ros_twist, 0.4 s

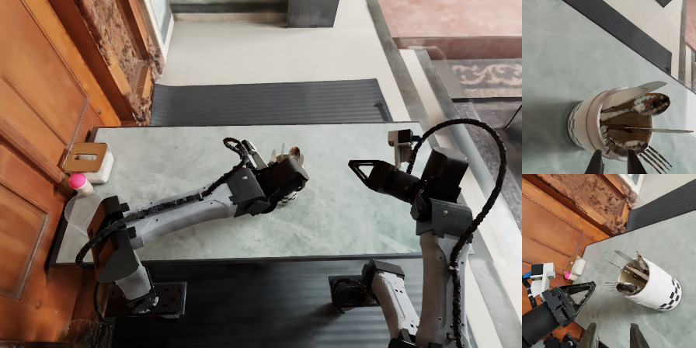R 231 -235 307, 69 65 -34, 26 -65 -72, 26. L 275 -38 222, 76 -13 -63, 27 -82 50, 20. Camera -132 10 892, 51 -3 -86, -4 -100 1

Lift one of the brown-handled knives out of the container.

right_twist: {linear: {x: 0.000, y: 0.000, z: 0.000}, angular: {x: 0.00, y: 0.00, z: 0.00}}
right_gripper: {position: 0.026}
left_twist: {linear: {x: -0.009, y: -0.007, z: 0.032}, angular: {x: 0.22, y: -0.22, z: -0.68}}
left_gripper: {position: 0.028}
